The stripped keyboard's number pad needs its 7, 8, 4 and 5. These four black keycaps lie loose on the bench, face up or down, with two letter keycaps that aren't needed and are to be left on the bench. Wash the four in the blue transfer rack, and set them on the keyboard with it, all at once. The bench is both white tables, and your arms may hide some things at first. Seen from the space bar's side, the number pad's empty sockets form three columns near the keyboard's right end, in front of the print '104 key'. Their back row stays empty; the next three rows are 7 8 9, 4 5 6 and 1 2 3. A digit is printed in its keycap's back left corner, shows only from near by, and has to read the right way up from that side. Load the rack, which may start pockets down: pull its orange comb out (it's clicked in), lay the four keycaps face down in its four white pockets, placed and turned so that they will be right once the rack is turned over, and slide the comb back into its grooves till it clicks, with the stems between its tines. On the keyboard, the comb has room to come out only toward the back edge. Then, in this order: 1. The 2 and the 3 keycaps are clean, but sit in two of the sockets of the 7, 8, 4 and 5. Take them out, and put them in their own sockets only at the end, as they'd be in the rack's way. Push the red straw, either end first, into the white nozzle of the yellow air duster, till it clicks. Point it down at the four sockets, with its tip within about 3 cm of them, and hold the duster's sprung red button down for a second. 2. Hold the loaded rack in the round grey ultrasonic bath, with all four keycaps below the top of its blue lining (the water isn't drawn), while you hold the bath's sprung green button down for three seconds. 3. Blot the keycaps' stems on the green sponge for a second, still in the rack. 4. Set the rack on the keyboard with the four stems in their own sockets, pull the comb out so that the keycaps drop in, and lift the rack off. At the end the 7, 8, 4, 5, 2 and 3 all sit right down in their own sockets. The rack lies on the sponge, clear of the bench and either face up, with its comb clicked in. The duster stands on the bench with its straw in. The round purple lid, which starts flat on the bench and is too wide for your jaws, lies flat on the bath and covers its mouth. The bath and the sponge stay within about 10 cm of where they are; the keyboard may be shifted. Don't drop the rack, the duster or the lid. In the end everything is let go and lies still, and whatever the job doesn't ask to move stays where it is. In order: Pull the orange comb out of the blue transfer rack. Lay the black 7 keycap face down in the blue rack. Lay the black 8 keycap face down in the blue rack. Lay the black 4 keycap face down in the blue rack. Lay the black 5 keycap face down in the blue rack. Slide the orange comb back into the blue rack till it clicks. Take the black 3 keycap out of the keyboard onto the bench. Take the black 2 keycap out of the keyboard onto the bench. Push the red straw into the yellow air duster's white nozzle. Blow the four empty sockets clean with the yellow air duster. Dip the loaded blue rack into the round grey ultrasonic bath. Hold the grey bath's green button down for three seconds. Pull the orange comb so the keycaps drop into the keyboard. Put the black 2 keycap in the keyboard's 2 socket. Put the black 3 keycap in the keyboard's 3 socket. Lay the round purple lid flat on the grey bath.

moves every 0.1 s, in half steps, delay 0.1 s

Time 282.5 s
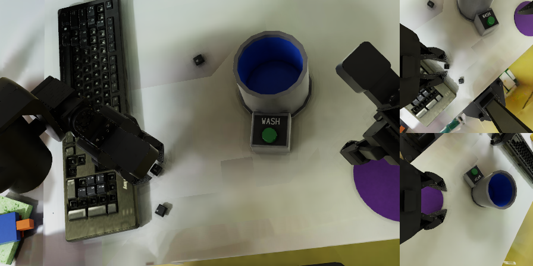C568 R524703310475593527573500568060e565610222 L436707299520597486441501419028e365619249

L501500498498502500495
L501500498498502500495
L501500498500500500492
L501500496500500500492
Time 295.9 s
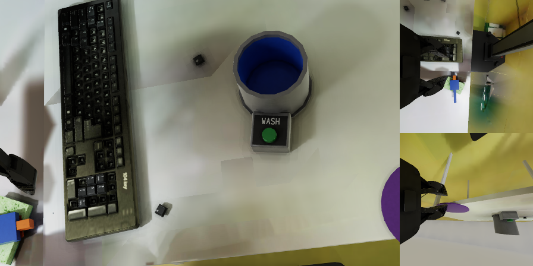C568 R544710261526543586512410541028e549606174 L388675284503597475401499488060e334590244

R514496542
R509496531
R507496521
R504500509500500500485
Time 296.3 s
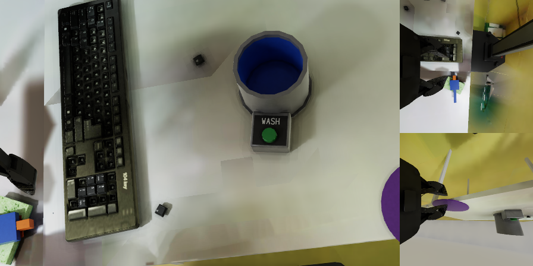C568 R545710266526543587512410541026e550606176 L388675284503597475401499488060e334590244

R504498507502500500485
R501498506502500500489
hold
hold
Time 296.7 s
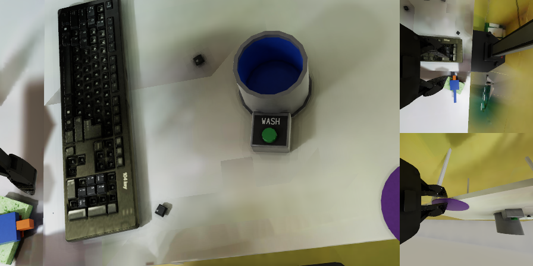C568 R545709267526542587512409540014e550606176 L388675284503597475401500488060e334590244

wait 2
R502490500500502500495
R500476500498502500495
R500462502500500500495
R501454506
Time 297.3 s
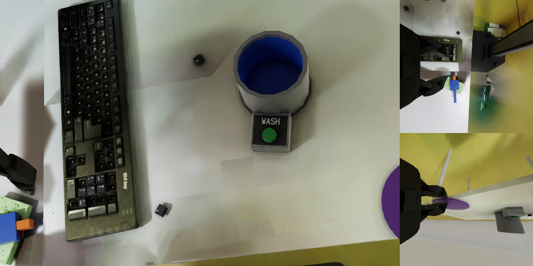C568 R545706267527542587512409541011e551604176 L388675284503597475401500488060e334590244

R504452507
R503452512
R503458514500500502493
R503464514500500502494
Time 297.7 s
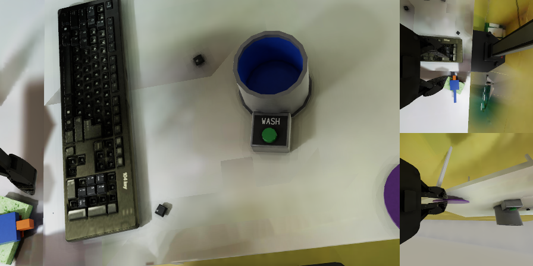C568 R546696269526542587512409540005e555599174 L388675284503597475401500488060e334590244

R501482506
R500494500
hold
hold
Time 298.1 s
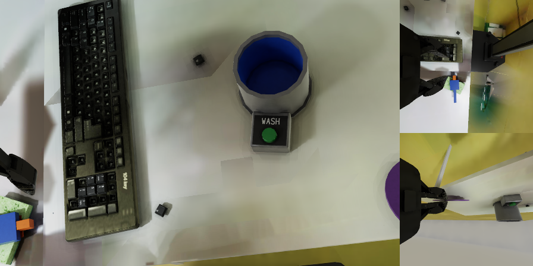C568 R546694270526542587513409541004e556597174 L388675284503597475401500488060e334590244

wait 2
R500490500
R500478500
R499450504502498500497
R496428507
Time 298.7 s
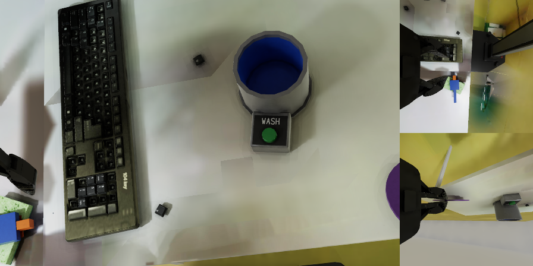C568 R546688270526543586512410541004e559594174 L388675284503597475401500488060e334590244

R472434529508488500497
R446448551515480501497
R430460572518474500497
R418466582519470502497
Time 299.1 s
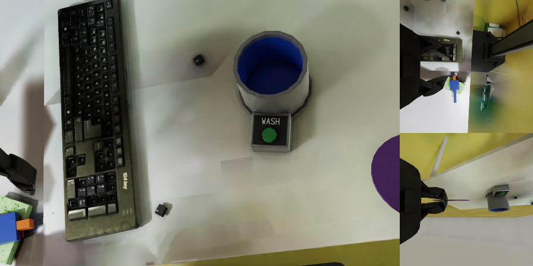C568 R537679278515536592508407535004e562592177 L388675284503597475401500488060e334590244

R419470586519468502497
R419470586521468501497
R419472586523468501497
R419474586521468501497
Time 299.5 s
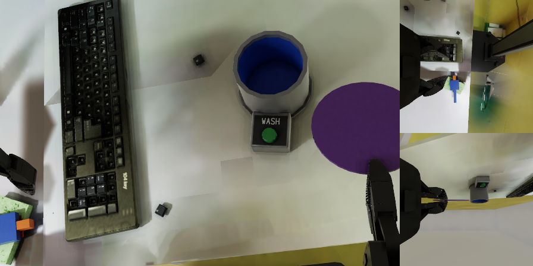C568 R520674295493523597502403523004e565599187 L388675284503597475401500488060e334590244

R420476588520468499497
R420476588522468499497
R421480586521470501497
R425482585521470501497
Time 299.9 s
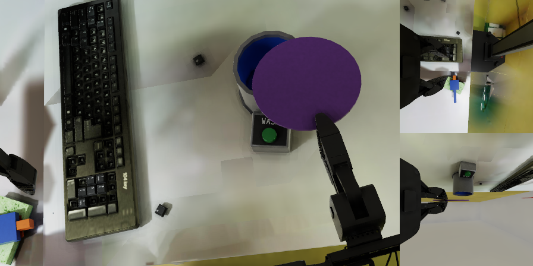C568 R501670313467509594499400509004e563608200 L388675284503597475401500488060e334590244

R450510561515480501497
R478534536510492500497
R489528513
R495506505
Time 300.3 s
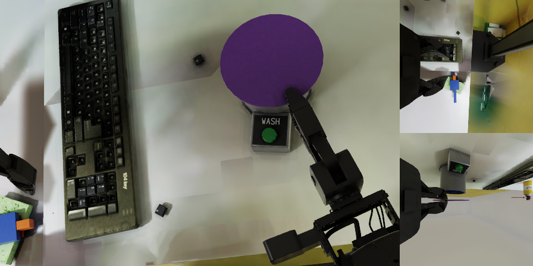C568 R496675319461504592498400504004e560614207 L388675284503597475401500488060e334590244

R497494503
R496496501
R497494503
R499494502
R499494502
R499494502
R499494502
R499494502
R499496502
hold
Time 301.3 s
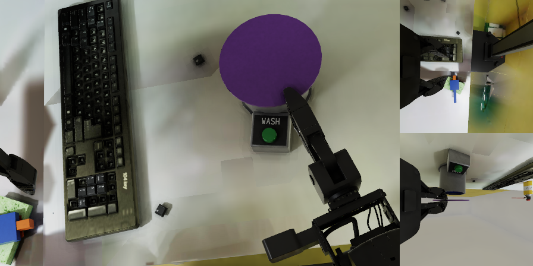C568 R496674320461503592499400503004e559615207 L388675284503597475401500488060e334590244

hold
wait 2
R500512500
R500524500
R500532500
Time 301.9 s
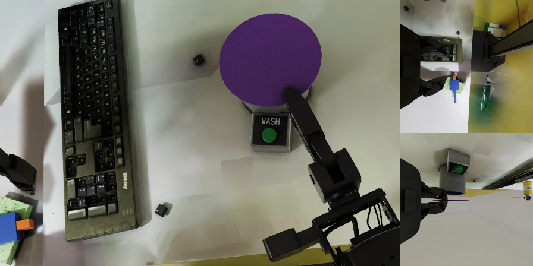C568 R496677320461503592499400503004e558616208 L388675284503597475401500488060e334590244

R500532500498500500497
R500524502
R500516502
R500512500500500500514
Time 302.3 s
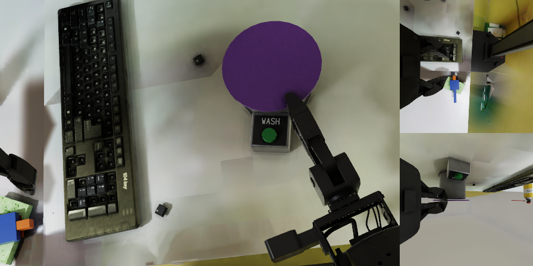C568 R496681320461504592499400503004e556618209 L388675284503597475401500488060e334590244

R500512498500500500506
R500508498500500500519
R500504500498500499514
R500502500498500499511
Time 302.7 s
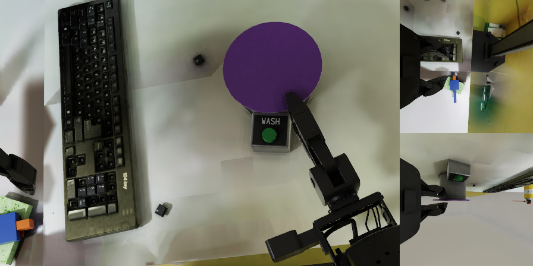C568 R496682320461504592499400503022e555619209 L388675284503597475401500488060e334590244

hold
R501504498
R501504498
R501504498
R511502475
R520502454
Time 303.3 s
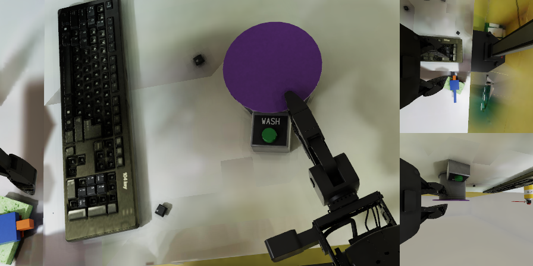C568 R497682319461504592498400503024e557617208 L388675284503597475401500488060e334590244

R524496443
R524488445
R523468448500500502536
R521452448500500500536
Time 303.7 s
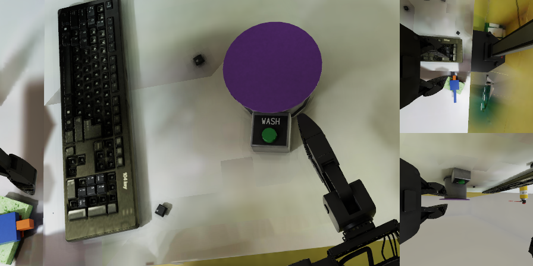C568 R502679308461504592498400504033e561612203 L388675284503597475401500488060e334590244

R511468469500500500527
R501490487499498502510
hold
hold
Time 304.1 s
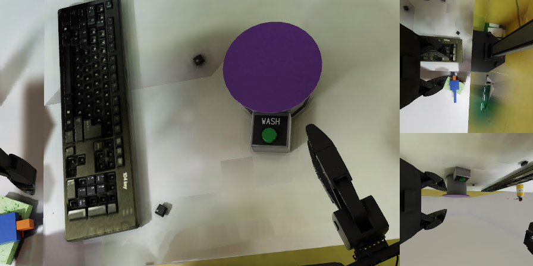C568 R503675304460504592499400504060e565607200 L388675284503597475401500488060e334590244

hold
hold
hold
hold
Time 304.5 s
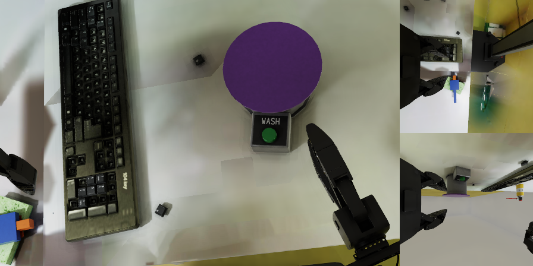C568 R503675304460504592499400504060e565607201 L388675284503597475401500488060e334590244

hold
hold
hold
hold
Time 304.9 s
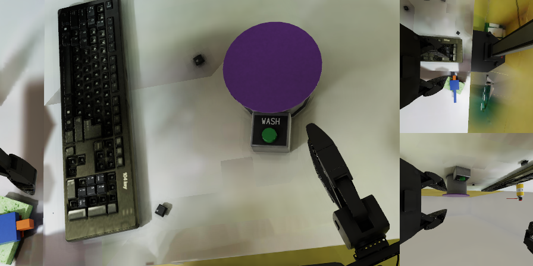C568 R503675304460504592499400504060e565607201 L388675284503597475401500488060e334590244

hold
hold
hold
hold
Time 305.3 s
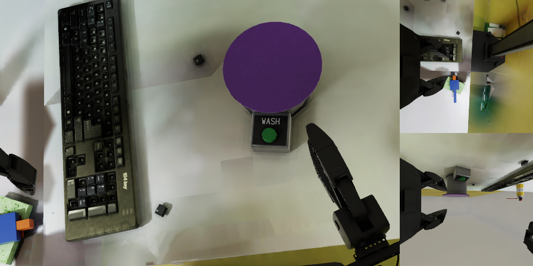C568 R503675304460504592499400504060e565607201 L388675284503597475401500488060e334590244

done
